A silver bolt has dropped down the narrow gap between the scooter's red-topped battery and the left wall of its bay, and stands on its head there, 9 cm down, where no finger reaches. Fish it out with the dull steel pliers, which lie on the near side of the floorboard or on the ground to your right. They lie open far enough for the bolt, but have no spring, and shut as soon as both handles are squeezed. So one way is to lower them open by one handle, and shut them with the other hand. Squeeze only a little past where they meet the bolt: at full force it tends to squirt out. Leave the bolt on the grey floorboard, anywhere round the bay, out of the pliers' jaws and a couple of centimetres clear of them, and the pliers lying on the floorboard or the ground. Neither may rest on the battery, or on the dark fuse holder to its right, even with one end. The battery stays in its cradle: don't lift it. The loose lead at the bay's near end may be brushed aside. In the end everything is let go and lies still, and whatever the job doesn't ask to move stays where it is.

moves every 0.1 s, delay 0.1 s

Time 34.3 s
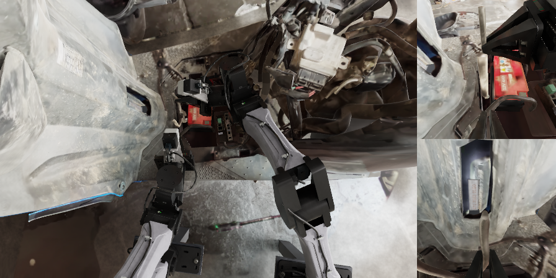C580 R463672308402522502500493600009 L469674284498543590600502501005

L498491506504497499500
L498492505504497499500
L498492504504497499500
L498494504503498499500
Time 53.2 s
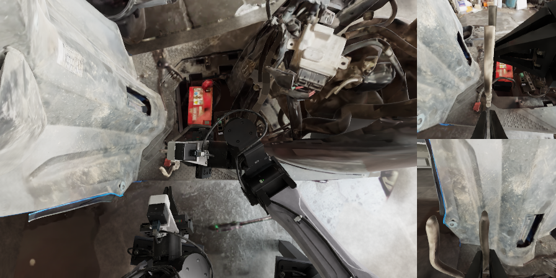C580 R465638266402520507505490599009 L470643247490539592599504510005

R500505501
R500505501
R500505500
R499505500
R499504499
R500503499
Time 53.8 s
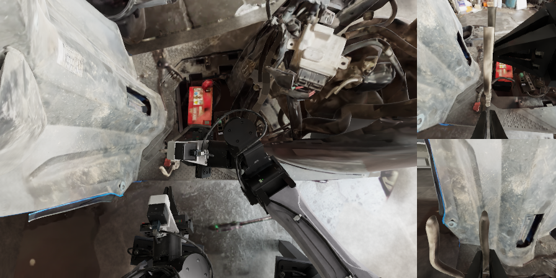C580 R464638267402520507505490599009 L470643247490539592599504510005

R500502499
hold
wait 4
R501509499 L500504503500500500520
R501516499 L499507506500500500520
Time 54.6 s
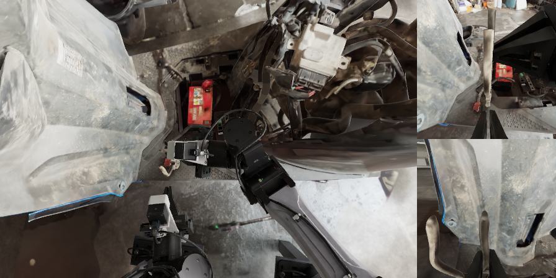C580 R464639267402520507505490599009 L470642247490538592599503510014

R500522499 L500511511500500500511
R500524499 L502518515498502501500
R500515499 L507517513497505502500
R500508499 L511513513498507501500
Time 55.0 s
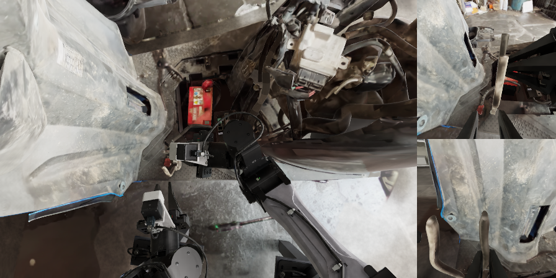C580 R464646267402521507505491599009 L466644250484538591599503516025

R500503499 L513510513499508500500
R500504499 L512511513499507500500
R500507498 L510510512499506500500
R500508498 L511509512499507500500
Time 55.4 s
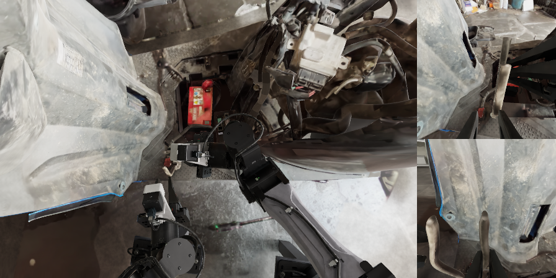C580 R464646267402520507505490599009 L467645253485538592599503514025

R500508498 L510510513499506500500
R501507498 L510511513498506500500
R501506497 L510510511498506501500
R501505496 L510509508499505501500
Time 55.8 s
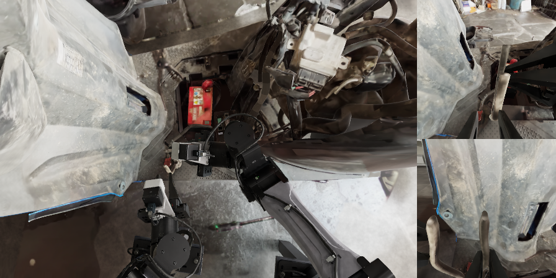C580 R465647268402519509507489599009 L467646255487538592599503513025

R500504494 L509509506499504501500
R499505493498498500492 L508509505499504500500
R499505493498498500492 L507509505499504501500
R499504494498498499492 L508509505499504501500
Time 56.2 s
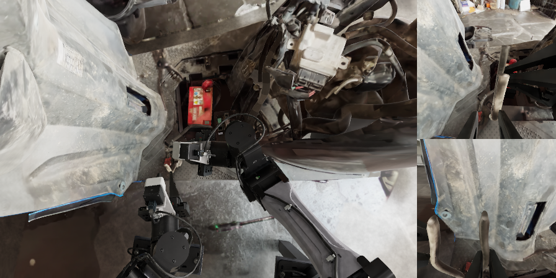C580 R465648268402519510508488599009 L468646256488538592599503512025

R499504494497498499492 L506508504499503501500
R499502495498498499492 L505507504499503500500
R499501496 L504505502
R500501498 L503502501
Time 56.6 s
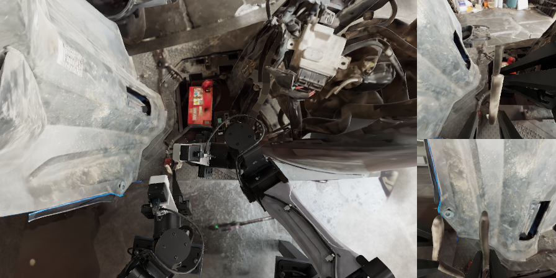C580 R465649267402520507505490599009 L469648257490538592599504510025

L503500501
hold
R500498502
R500498502
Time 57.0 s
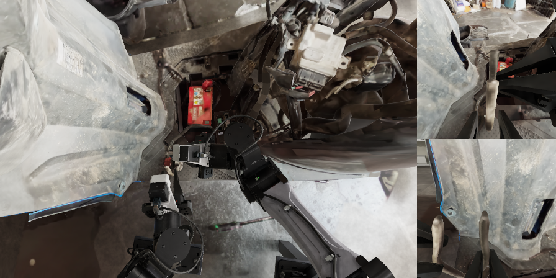C580 R465649266402521507505491599009 L469648257491538592600503508025

R500497502
R500497502
R500497502
R500497502
R500497502
R500497502
R500497502
R500497502
R500497502
R500497502
R500497502
R500493501 L500497493
R501488499 L500495487
R502481499 L499492482
R503473498 L495487478500497500500
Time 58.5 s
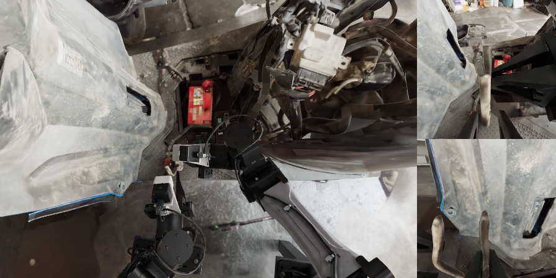C580 R465649266403522506505493600009 L472649254494540591600505504025

R506466499 L491484480501494499500
R509462500503501502492 L489483482502494498500
R514469501502501494492 L489489487502494498500
R517477500501501486492 L488494492500495500500
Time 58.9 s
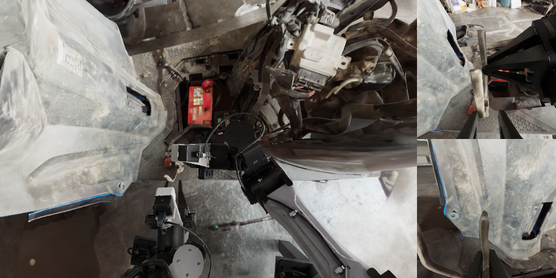C580 R466644266403523506504492600009 L473646250495539592600503504025

R522485500500501479492 L487495495501494501500
R526497498499502475492 L488493497501495501500
R529511495496503471492 L490491498502496500500
R531520492494503469492 L491491498502496500500
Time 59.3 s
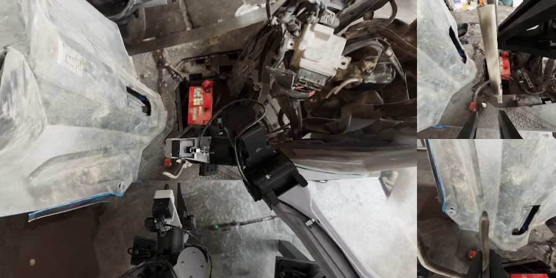C580 R470637268409540508503488599009 L471646249492540591600504507025

R531524492494503468492 L493492498502497500500
R531528493493502468492 L495495499
R531537494492502467492 L498498499
R531544493491503466492
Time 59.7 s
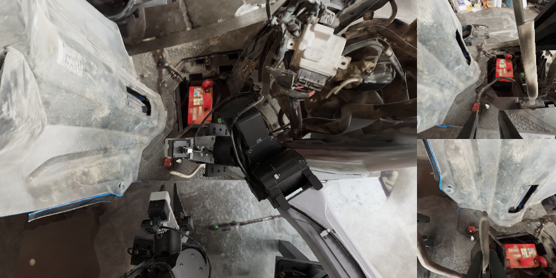C580 R477638269422562512504486599009 L470645249489539592599504510025

R531547491490503466492
R530544490491502466492
R530542491492502467492
R531542491492502466492
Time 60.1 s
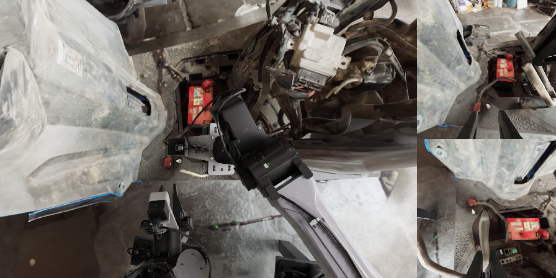C580 R484649269446583511503489599009 L469645248489539592599504510025

R533544490492502466492
R533545490492502466492
R535546490492502465492
R536545490492503465492
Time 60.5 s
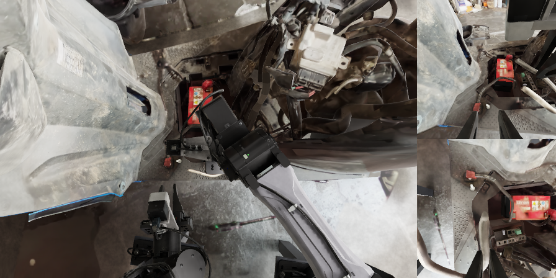C580 R489659269467594509502491600009 L469645248490539592599504510025

R537545490493503464492
R539544489493503464492
R541543488493504463492
R541541489493504464492
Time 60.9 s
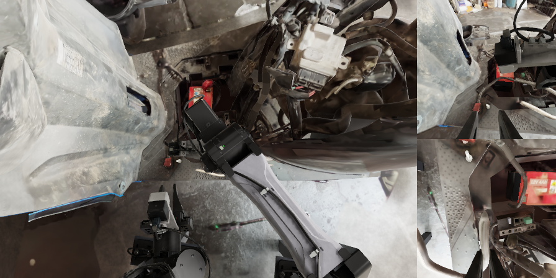C580 R495672270495600508501492600009 L469645248490539592599504510025

R536530489493504470492
R536526488494503472492
R535522487494503473492
R535521487494502473492
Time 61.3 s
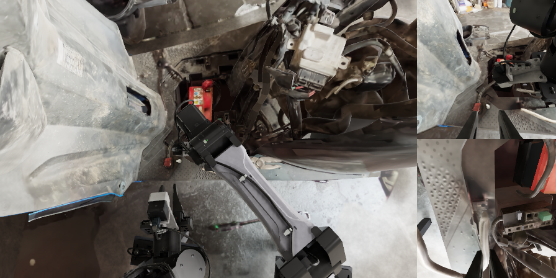C580 R499679270510599507503493600009 L469645248490539592599504510025

R534521487493502474492
R532518487494501477492
R530515487494501481492
R528513486494500483492
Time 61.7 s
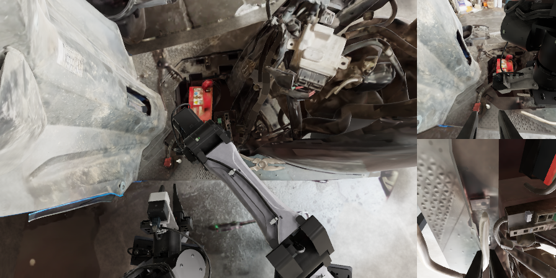C580 R500683271518598506504493600009 L469645248490539592599504510025

R527515486494500484492
R527517486494500484492
R526520485493500484492
R526519485493499485492
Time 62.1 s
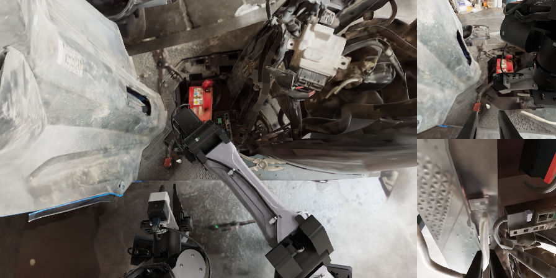C580 R501684271519598507504492600009 L469645248490539592599504510025

R525517485493499485492
R525515485493499485492
R525513485493499486492
R525513485493499486492
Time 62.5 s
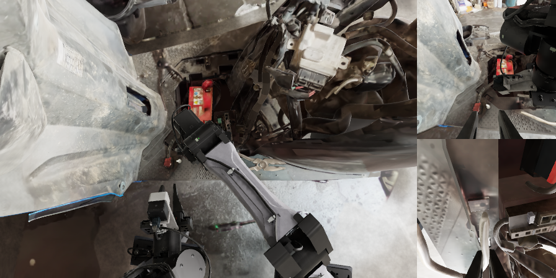C580 R501685271519598507505492600009 L469645248490539592599504510025

R525513485493499486492
R522511486494499487492
R518507488494500490492
R513501489495500493492
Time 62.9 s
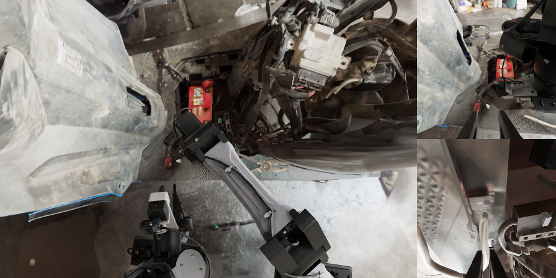C580 R505689269527596504503494600009 L469645248490539592599504510025

R509498491496500495492
R506497493497500497492
R503498495
R501499497
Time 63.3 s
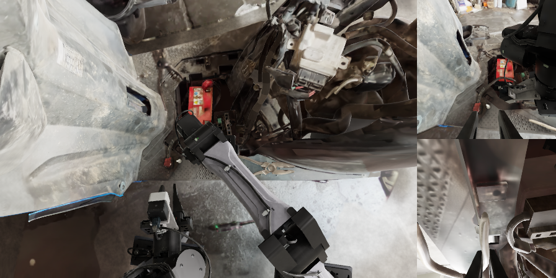C580 R508689267531595501503498600009 L469645248490539592599504510025

hold
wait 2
R496504500
R494509500
R493512500
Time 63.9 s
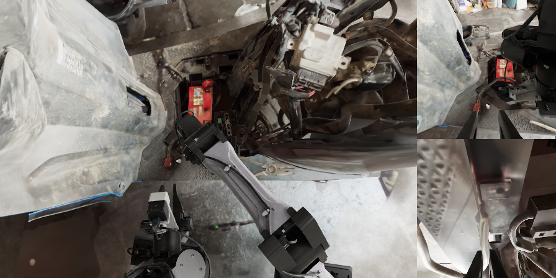C580 R508689267532595501503498600009 L470644248490538592599504510025

R492515500
R493512502
R494508503
R494506505502501503515
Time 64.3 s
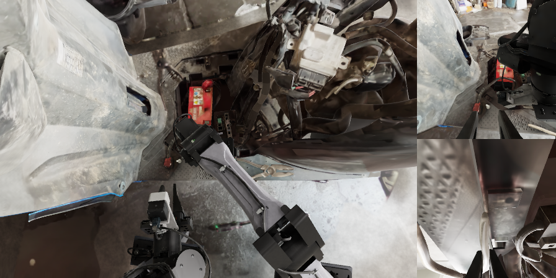C580 R507691265533594500502500600009 L470644248490538592599504510025

R494505505502501503515
R494505505502501503512
R494505505502501503500
R494505505502501503500
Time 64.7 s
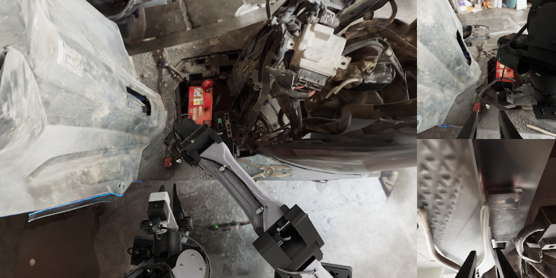C580 R507691266533594500502499600022 L470644248490538592599504510025

R494505505502501503500
R493498504502501502500
R492491502
R491472498502500503506
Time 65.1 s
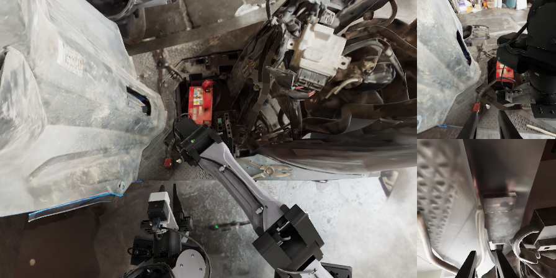C580 R505691267532595502503497600023 L470644248490538592599504510025

R491454495503500504506
R500440489506500507507
R508428485509500510500
R510437487509501510500
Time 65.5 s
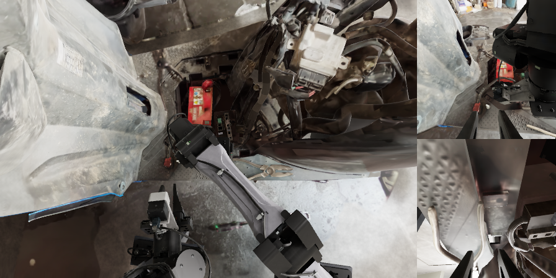C580 R504683266529596505503494600031 L470644248490538592599504510025

R506455491506501507500
R503480495502500503500
R503494495
R503495495
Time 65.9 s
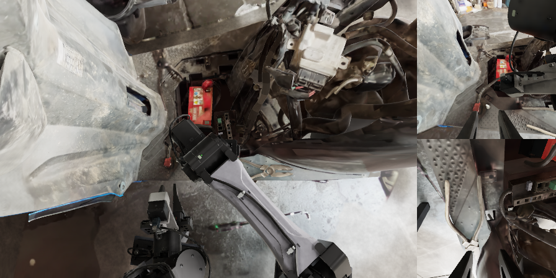C580 R505672265523597512503487599031 L470644248490538592599504510025

R503494495
R503495495
R502494496
R501494498
R500493499
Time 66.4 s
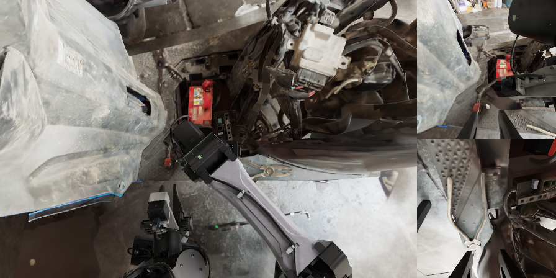C580 R506673264525596510503489599031 L470644248490538592599504510025

R499493500
R499494500
R499497500
hold
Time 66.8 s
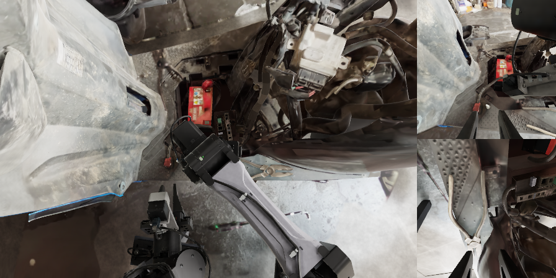C580 R506671264524596511503488599031 L470644248490538592599504510025

hold
hold
hold
hold
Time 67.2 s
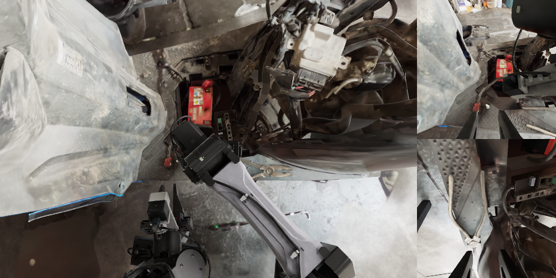C580 R506671264524597511503488599031 L470644248490538592599504510025

hold
hold
hold
hold
